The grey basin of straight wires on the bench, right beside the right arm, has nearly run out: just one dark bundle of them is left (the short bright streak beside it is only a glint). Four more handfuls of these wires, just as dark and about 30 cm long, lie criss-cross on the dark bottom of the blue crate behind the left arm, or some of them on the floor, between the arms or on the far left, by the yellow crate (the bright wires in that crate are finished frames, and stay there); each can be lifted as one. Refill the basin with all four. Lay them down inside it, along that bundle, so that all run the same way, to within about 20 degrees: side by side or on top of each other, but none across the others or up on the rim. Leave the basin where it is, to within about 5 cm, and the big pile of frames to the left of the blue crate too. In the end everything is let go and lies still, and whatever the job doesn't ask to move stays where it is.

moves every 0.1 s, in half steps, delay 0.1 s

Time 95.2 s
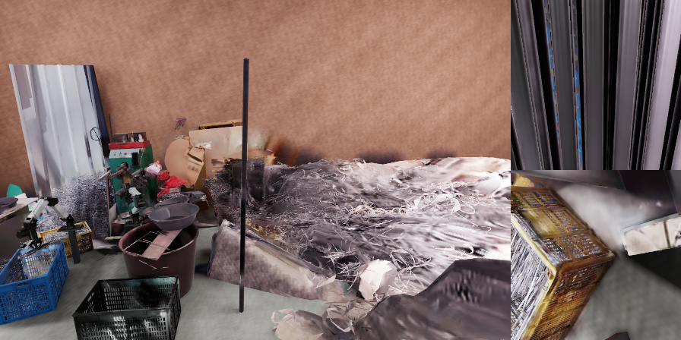C514 R141760902440573534573567486094 L028807745520597491403521511033

R442502485504494520500 L573382487471508467490
R442496485505496522500 L577376487469508463490
R435490479504494524500 L579374491469506461490
R425492466503490527500 L585368497469508457490
R439492478503494523500 L577376492469504461490
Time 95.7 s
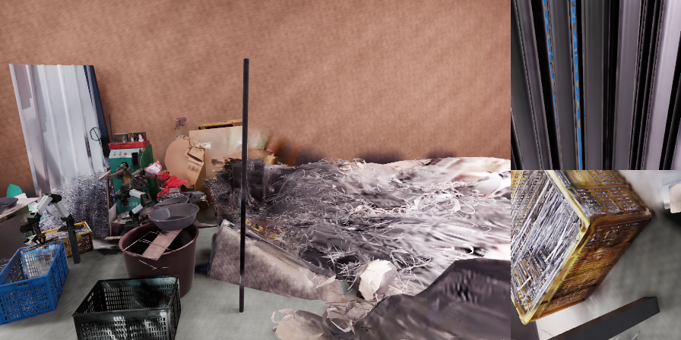C514 R129762893428566523567574493094 L038797749532593484407534516033

R440486475502496525500 L579372493468502459490
R438484470502496525500 L582370500469502457490
R429486454501492528500 L588366509469502452490
R441486468501496523500 L579374502471500456490
R444480469499498524500 L580370506470498454490
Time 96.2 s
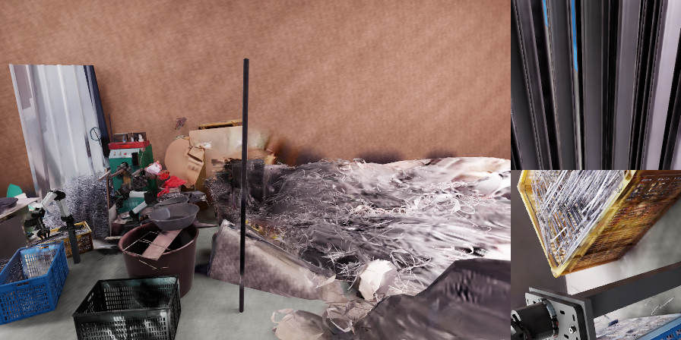C514 R119763882419558512558582498094 L048787753544587478414548517033

R443472461499498529500 L582368509469496452490
R438472444500494530500 L587362522470496448490
R453478465499498524500 L576374512470494454490
R465478489501506519500 L565384499470494458490
R464470480499504524500 L565382505472492458490
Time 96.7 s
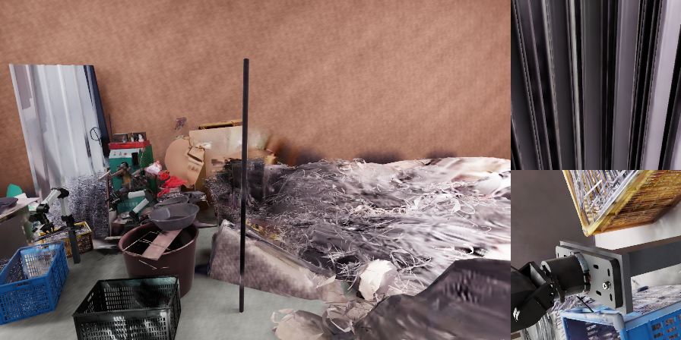C514 R111761872413549505549587499094 L055778759555579475422560518033

R458470457500500526500 L572376522472490453490
R453466435497494529500 L583360537469488446490
R463474459498500522500 L574366526469488450490
R472474486498506520500 L564378513471488456490
R474468478498506522500 L562380518473486455490
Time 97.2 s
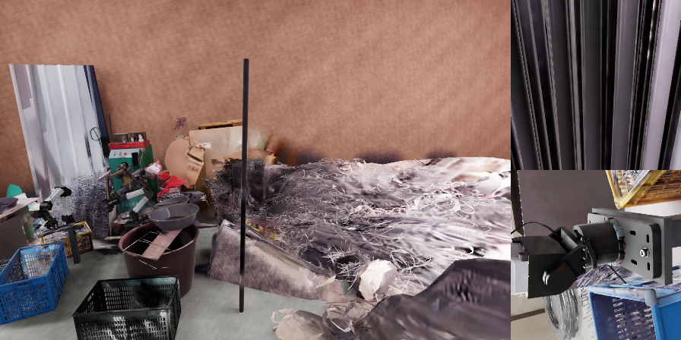C514 R105759862409540499540591500094 L062771765565571474430570518033

R469460452496500528500 L567376535473484451490
R465458430495496530500 L577362555472482442490
R471466456497502525500 L570368543470482448490
R479472481498506520500 L560378525470482454490
R481462475497508525500 L556380531472480453490
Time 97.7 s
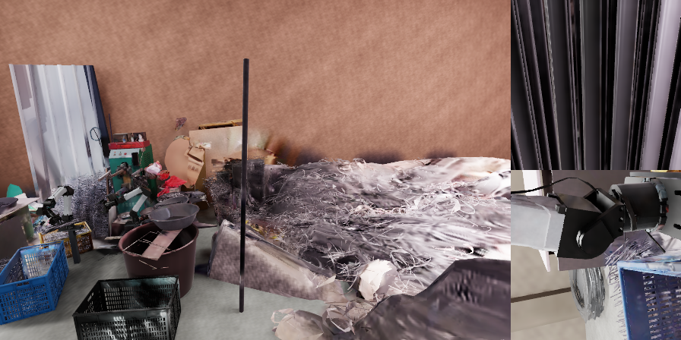C514 R101755851405530493530595500094 L068764772574562474440578517033

R478456453497506529500 L559376547474478448490
R475456430495502530500 L568364569474474442490
R480460458496506526500 L561368557471476447490
R484456483495510524500 L552378541472478453490
R486446476494512528500 L547382545474476452490
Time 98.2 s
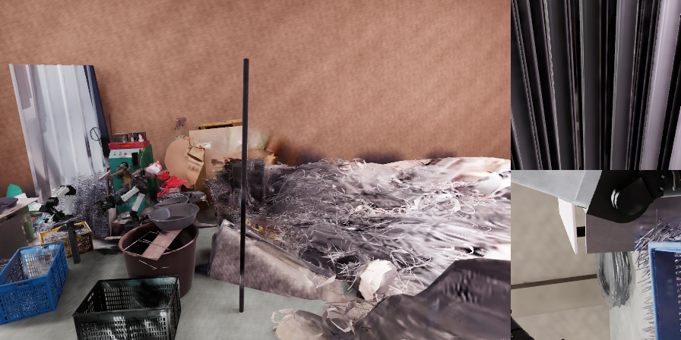C514 R098752841402519490520598499094 L073758780582553477450585516033

R485444448497510529500 L548382563477472449490
R485444426498508531500 L552374584476466443490
R487440453497510529500 L549378571474468448490
R488436481494512526500 L541386557475472454490
R492436475494516528500 L538390564476470454490
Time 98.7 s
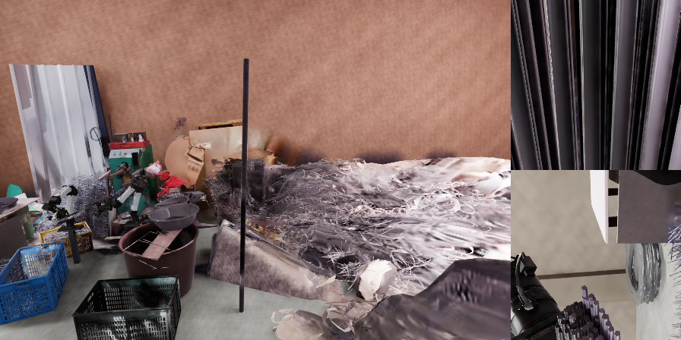C514 R097748830401508490509600498094 L077752789589542481460590515033

R493442451497518529500 L536390580477466451490
R494448433501516528500 L537386593478462446490
R495452452500518526500 L535384589477462449490
R498452470499522524500 L528394568477466455490
R502460478500524520500 L522406547476472462490
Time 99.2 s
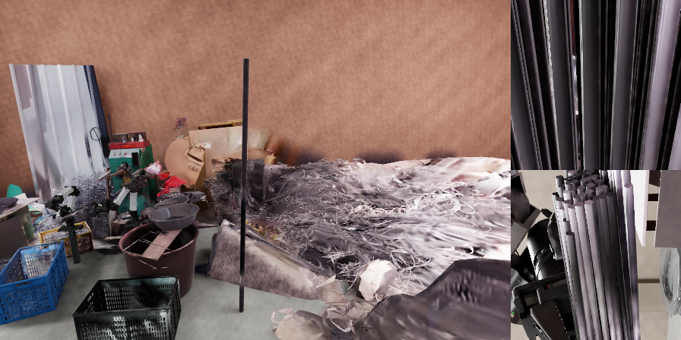C514 R096743818400496494496600498094 L080748798594532488470594515033

R503470477500522515500 L516414534475476467490
R503478481501520513500 L515418531474476468490
R503482486502518510500 L515418531472476468490
R504486488503516507500 L515418531472476468490
R503488486503514507500 L512424530473478472490
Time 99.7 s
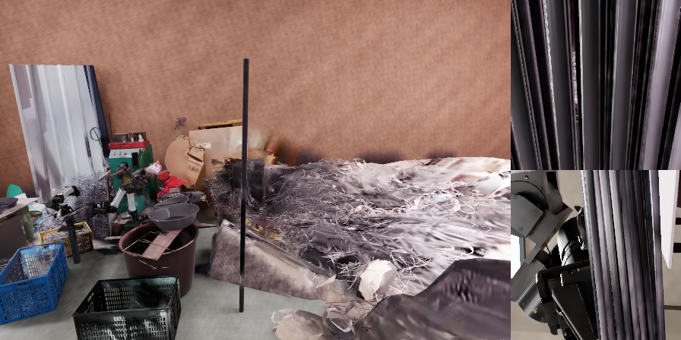C514 R097741814401489503489599500094 L081745799595528489473596513033

R502490484502514506500 L512434528478480474490
R501494482504512505500 L511448521485482480490
R503496486503510503500 L509460516491486484490
R501496493503508503500 L505472513495488489490
R500498496504506500500 L503480507497492493490
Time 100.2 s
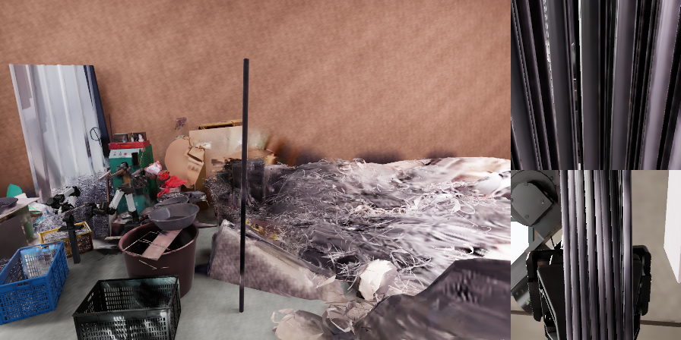C514 R097739812401486508486599500094 L082739802598518494482598503033

R500500496504504500500 L502488504498496496490
R500502494
R500502494 L499506498
R499502492 L498506496
R500502494 L499506498
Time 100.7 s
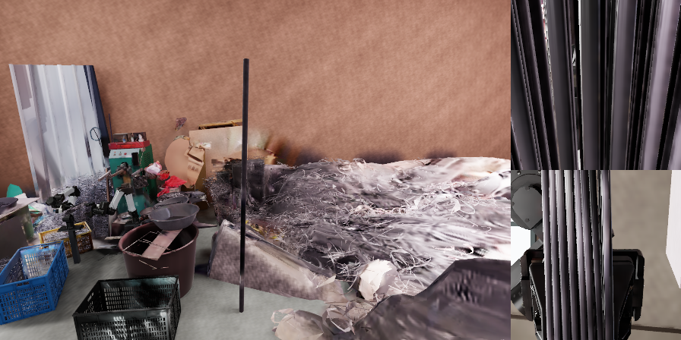C514 R097739811401485509486599501094 L082736802599516496484599502033

L499506498
L499504498
L499504498
L499504498
L499504498
hold
R471494503 L499504498
R442486507
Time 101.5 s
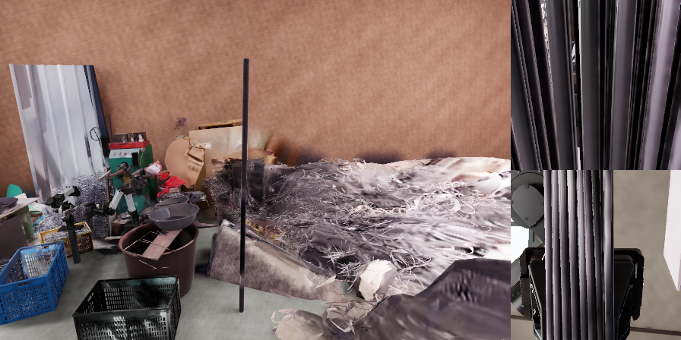C514 R097739811402485509486599502094 L082737802599516496484599502033

R418480506499498498500
R429490506
R428498499502492495500
R425504497504492494500
R423502497504492494500
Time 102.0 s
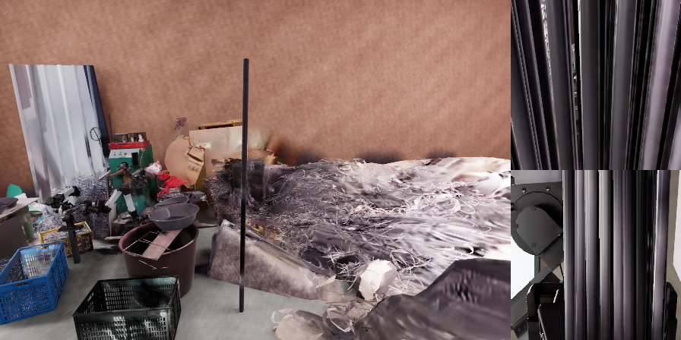C514 R084734812402485511485599500094 L082737802599516496484599502033

R444496500503494497500
R471492497503494497500
R487496495503494497460
R490498498500496496460
R494500500501496497476
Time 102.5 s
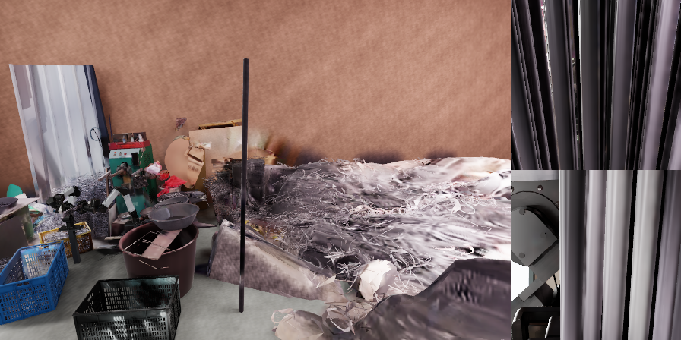C514 R077733812401486510486599502055 L082737802598517495483599502033

R494500502
R495496504
R497498503
R497496503
R498494505
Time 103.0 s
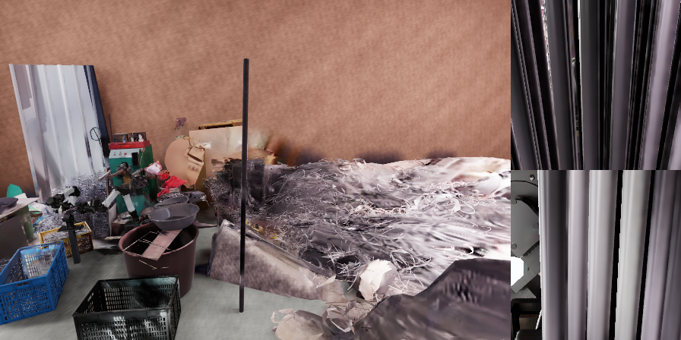C514 R076733812401487508487599503052 L082737802598517495483599502033

R499494507498500501460
R500492506496500502460
R502490504496500502467
R503484503495500504472
R503486503495500504472
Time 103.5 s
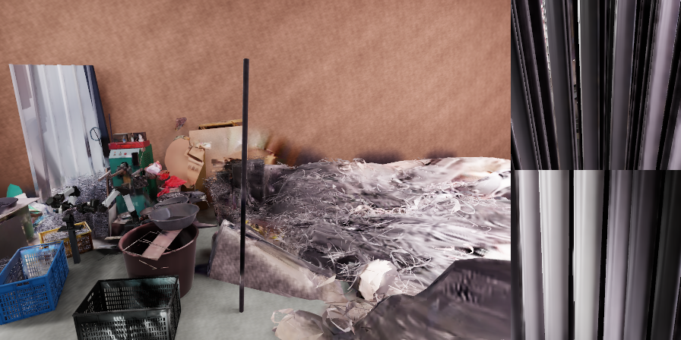C514 R076735812401488508489599504029 L082737802599516495484599501033

R503486503495500504472
R503486503495500504490 L500502500502500499526
R503486503495500504490 L500502500502500499526
R503486503495500504490 L500502500502500499523
R504474505490500508490 L499512498506502504500
R504474505490500508490 L499512498505502502500
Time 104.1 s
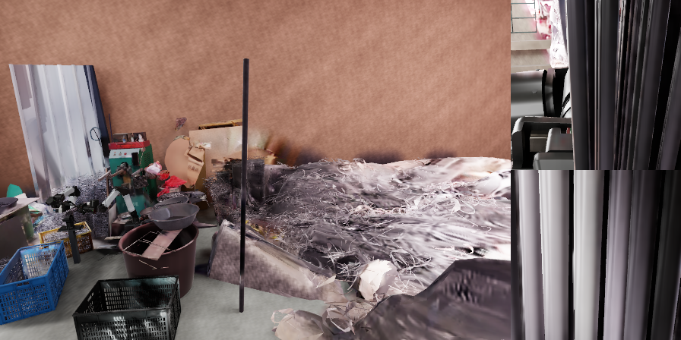C514 R075736812401491507491599506029 L082735803599515496485599499058

R504474505490500508490 L499512498505502502500
R504476505490500508490 L499512498505502502500
R533468512490498506490 L499512498505502502537
R560460520489494505490 L499512498505502502537
R584452526486490504490 L499512498505502502521
R573458541481486497490 L499512498505502502500
R556480552479482491490 L499510498505502502500
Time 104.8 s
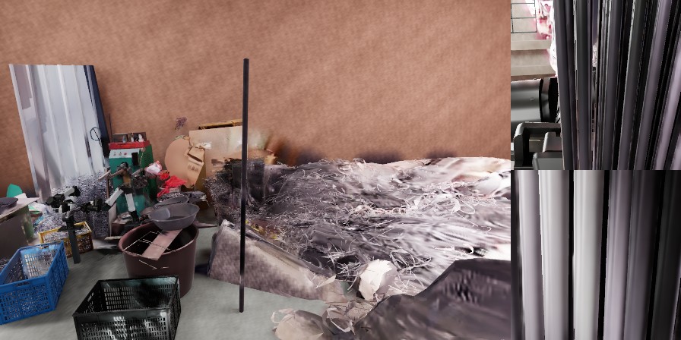C514 R085733817400491505492600504029 L082735803599515496485599500094

R538514564484480483490 L499510498
R519532546490484482490 L499510498
R513552542496486476490 L499508498
R516556539496484474490 L499506498
R523558549495484472490 L499504498
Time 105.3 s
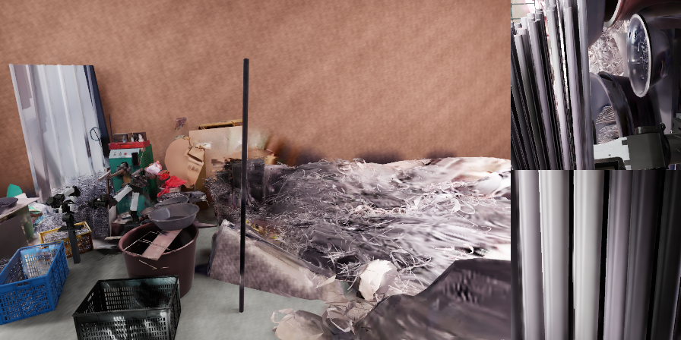C514 R091736830400501497502600496029 L082736803599515497485599501094

R520540542493488479490 L499504498
R518534544492494482490
R521536545493494479490
R525546555494496476490
R519536546496498480490
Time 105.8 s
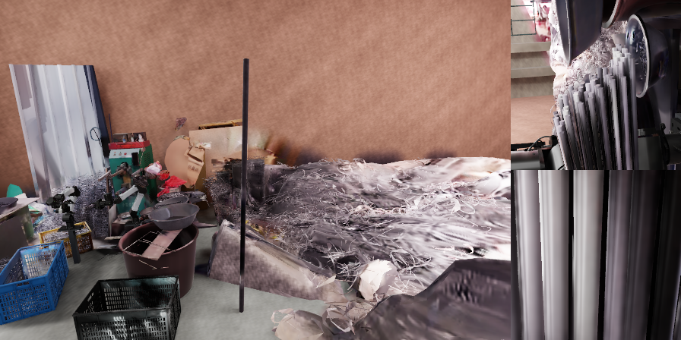C514 R096744842402516492517598495029 L082737803599516496484599502094

R522536547496500480490
R524540546498500479490
R531544559499502477490
R524534546499504481490
R526534548500504480490
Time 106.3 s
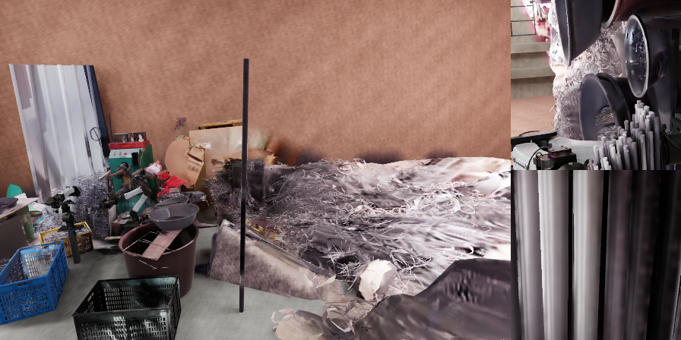C514 R102751855404529495529595494029 L082737803599516496484599502094

R529536549500504478490
R537540558501506476490
R529532549502506480490
R532532545504506479490
R537534547505506476490
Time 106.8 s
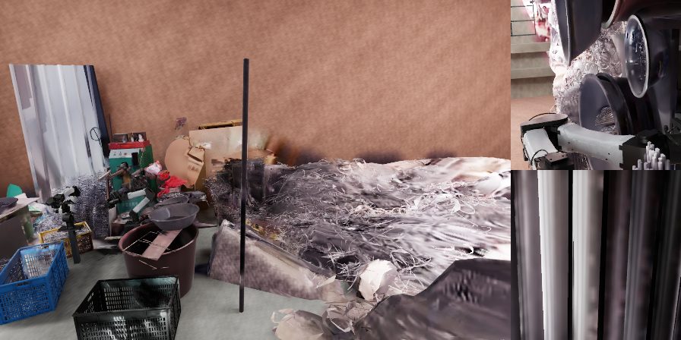C514 R109757866408540501540591491029 L082737803599516496484599502094

R545536557506506474490
R535526548507506480490
R540522544506506478490
R544518543508506477490
R555514549507506475490
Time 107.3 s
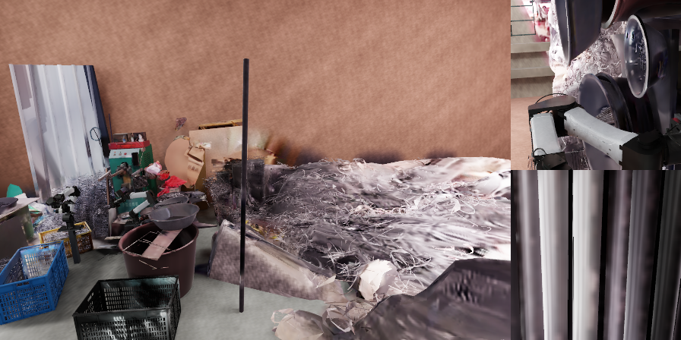C514 R118763877415553507552585489029 L082737803599516496484599502094

R542502543508506482490
R547492539507506480490
R550482536507506480490
R560478540507508480490
R548480532506506484490
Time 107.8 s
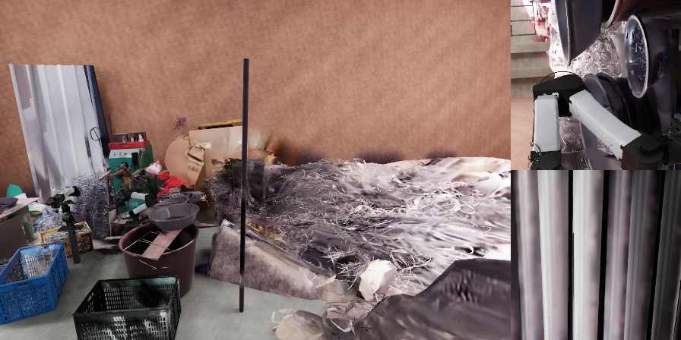C514 R129765888424562519560578484029 L082737803599516496484599502094

R554482530507506480490
R560484525504506474490
R569478530504508472490
R550480522503506477490
R552480515501504476490
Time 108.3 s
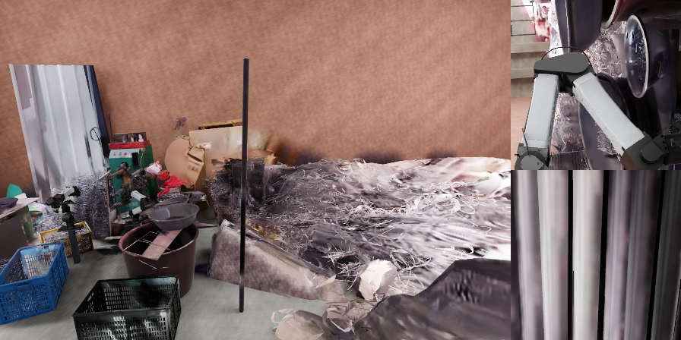C514 R142761899435567535564573478029 L082737803599516496484599502094

R555480512499504472490
R564478519496510469490
R569470525498514468490
R568468522495510467490
R563472517491508469490
